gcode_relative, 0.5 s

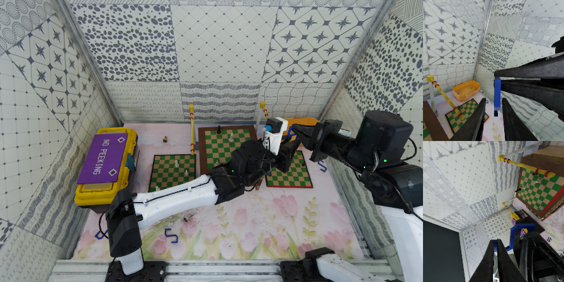R 277 -184 471, 79 54 -30, -43 14 -89, 4. L 276 -187 419, 59 -80 5, -78 -56 28, 25. Camera -99 49 879, 63 -1 -78, 0 -100 1

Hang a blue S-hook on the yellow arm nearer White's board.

T1 G91 G1 X0.0 Y0.0 Z0.0 A0.0 B0.0 C0.0 S0.0
T2 G91 G1 X0.2 Y0.0 Z-0.1 A0.0 B0.0 C-0.2 S0.0
